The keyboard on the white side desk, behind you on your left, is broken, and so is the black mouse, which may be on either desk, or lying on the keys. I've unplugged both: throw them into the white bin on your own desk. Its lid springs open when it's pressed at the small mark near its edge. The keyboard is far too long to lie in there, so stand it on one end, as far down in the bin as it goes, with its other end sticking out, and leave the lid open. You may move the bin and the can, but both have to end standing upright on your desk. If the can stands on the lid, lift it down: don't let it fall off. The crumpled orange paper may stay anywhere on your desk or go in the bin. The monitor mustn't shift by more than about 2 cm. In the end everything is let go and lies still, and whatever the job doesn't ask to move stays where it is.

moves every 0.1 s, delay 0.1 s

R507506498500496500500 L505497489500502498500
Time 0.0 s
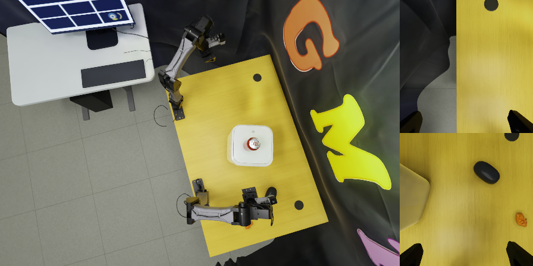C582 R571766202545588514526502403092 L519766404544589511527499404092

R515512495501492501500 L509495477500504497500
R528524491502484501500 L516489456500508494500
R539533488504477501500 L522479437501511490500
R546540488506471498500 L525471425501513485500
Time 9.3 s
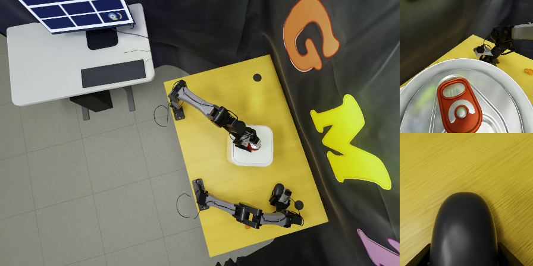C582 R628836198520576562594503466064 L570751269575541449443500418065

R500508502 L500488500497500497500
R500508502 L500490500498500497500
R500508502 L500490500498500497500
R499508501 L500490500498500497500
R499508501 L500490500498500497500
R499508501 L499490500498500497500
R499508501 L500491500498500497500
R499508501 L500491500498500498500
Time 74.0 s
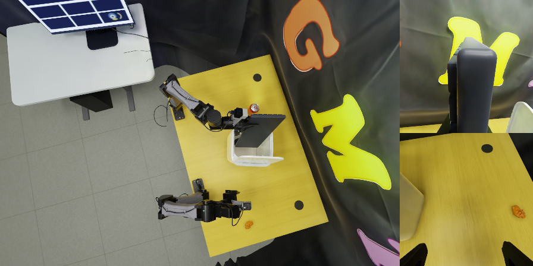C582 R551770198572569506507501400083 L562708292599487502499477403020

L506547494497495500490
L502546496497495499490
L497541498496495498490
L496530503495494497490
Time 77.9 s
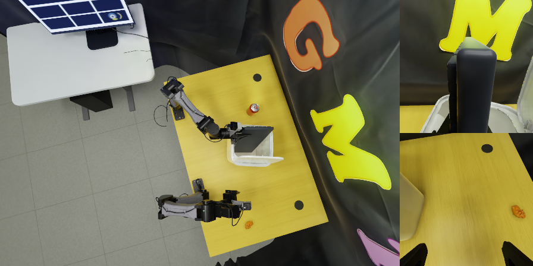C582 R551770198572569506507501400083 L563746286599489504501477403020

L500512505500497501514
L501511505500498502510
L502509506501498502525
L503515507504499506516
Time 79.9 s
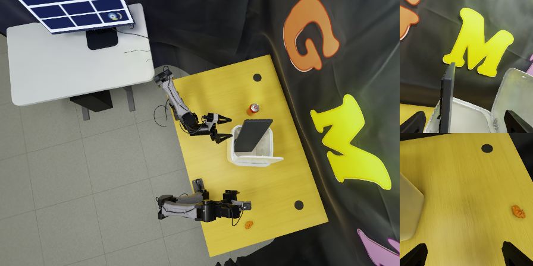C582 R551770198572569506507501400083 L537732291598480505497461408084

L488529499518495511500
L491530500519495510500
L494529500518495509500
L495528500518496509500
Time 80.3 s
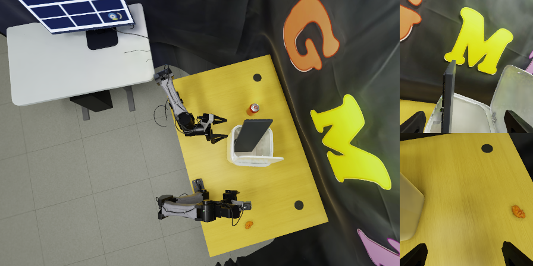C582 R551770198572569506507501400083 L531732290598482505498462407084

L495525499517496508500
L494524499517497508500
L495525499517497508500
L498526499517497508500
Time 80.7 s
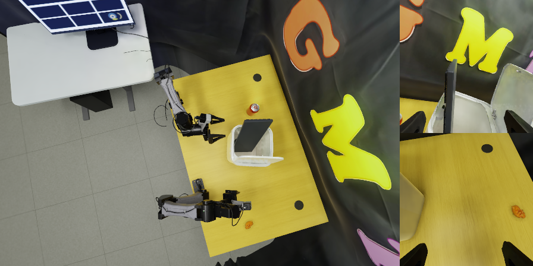C582 R551770198572569506507501400083 L529732290598483506499463407084

L501526498517497507500
L502527497517497507500
L503527496517497507500
L503527496517497507500
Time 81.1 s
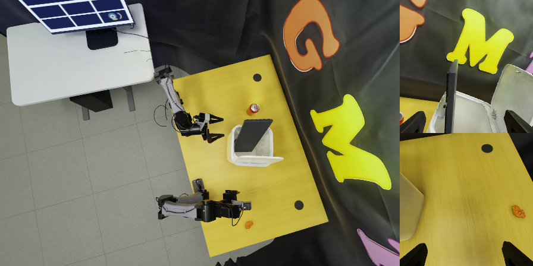C582 R551770198572569506507501400083 L528731291598483506499462407084

L503527496517497507500
L503528495518498508500
L504528494518498508500
L504528494518498508500
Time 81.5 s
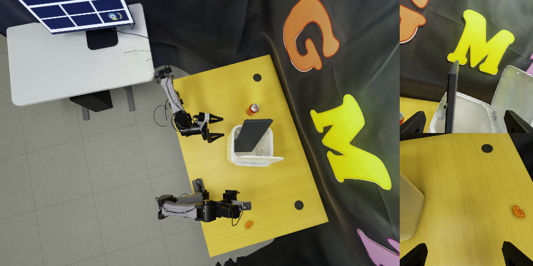C582 R551770198572569506507501400083 L527731292598483507500461408084

L504528494518498508500
L504528494518498508500
L504528494518498508500
L504528494518498508500
L504527494518498508500
L503524494517499507500
L503519494515499506500
L502517495513499505500
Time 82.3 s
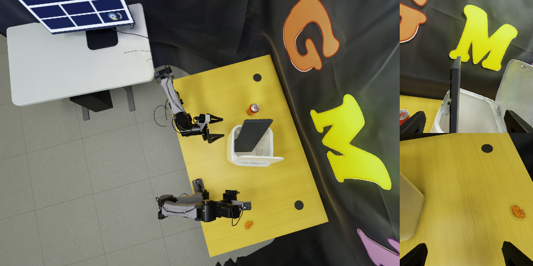C582 R551770198572569506507501400083 L528734291598484508502465406084

L502515495513500505500
L502515495512500505500
L502514495512500504500
L502514495512500504500
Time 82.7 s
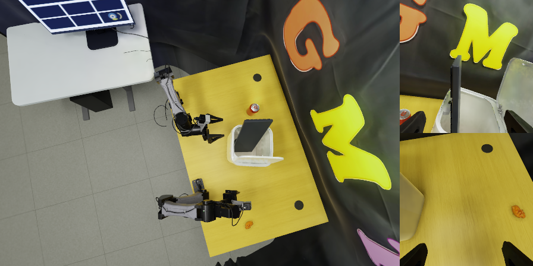C582 R551770198572569506507501400083 L528735291599485508502467406084

L502513495511500504500
L502512496511500504500
L502512496511500504500
L502512496511500504500
L502512496511500504500
L502512496511500504500
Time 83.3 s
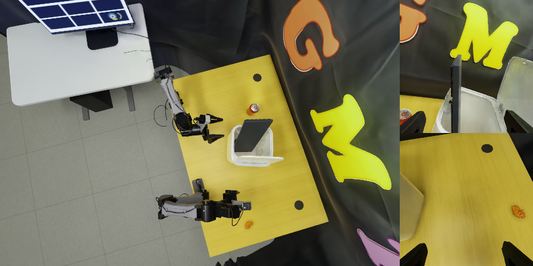C582 R551770198572569506507501400083 L528735291599485508502468405084

L502512496510500504500
L502510496509500503500
L501508497507500503500
L501507497506500502500
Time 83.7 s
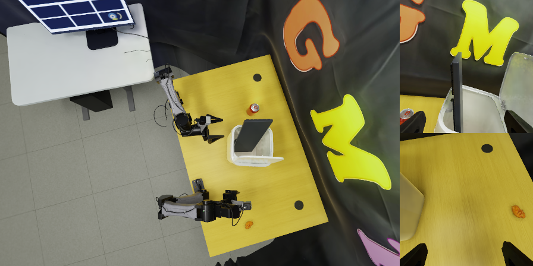C582 R551770198572569506507501400083 L528736291599486507503472404084

L501506497506500502500
L501506497505500502500
L501505497505500502500
L501505498505500502500
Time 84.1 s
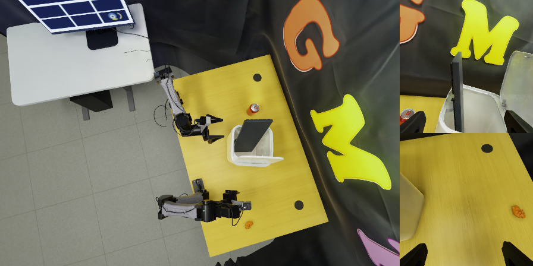C582 R551770198572569506507501400083 L528737291599487507503473404084

L501505498505500502500
L501505498504500502500
L501505498504500502500
L501505498504500502500
L501504498504500502500
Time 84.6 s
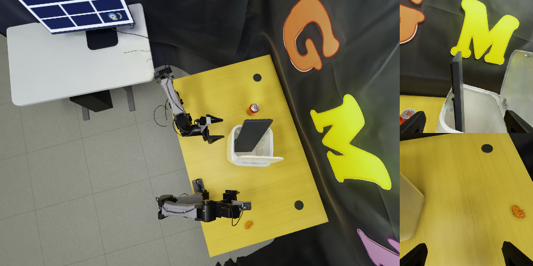C582 R551770198572569506507501400083 L528737291599487507503474404084

L501504498503500501500
L501504498503500501500
L501504498503500501500
L501504498503500501500
L501504498503500501500
L501504498503500501500
L501503498
L501503498
L501503498
L501503498
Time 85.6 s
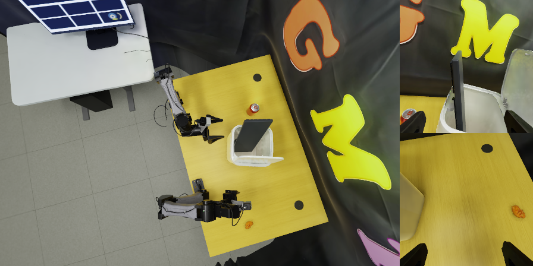C582 R551770198572569506507501400083 L528737291599487507503475403084

L501503498
L501503498
L501503498
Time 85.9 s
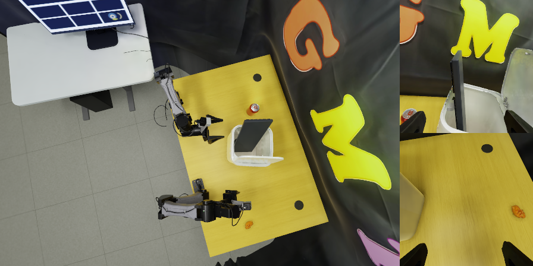C582 R551770198572569506507501400083 L528737290599487507504475403084

done
